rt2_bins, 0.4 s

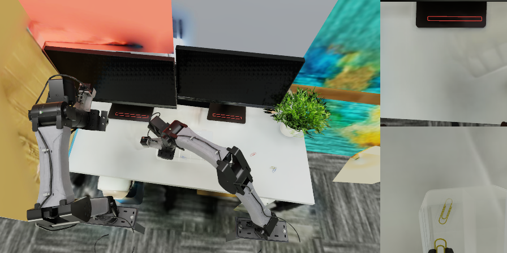R 275 120 66, 7 22 -97, 99 -9 5, 8. L 274 359 305, 48 2 -88, 0 -100 -2, 91. Camera -107 -3 966, 51 2 -86, 8 -100 2

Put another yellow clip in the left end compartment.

0 130 129 127 129 128 128 247 128 128 128 128 128 128 1
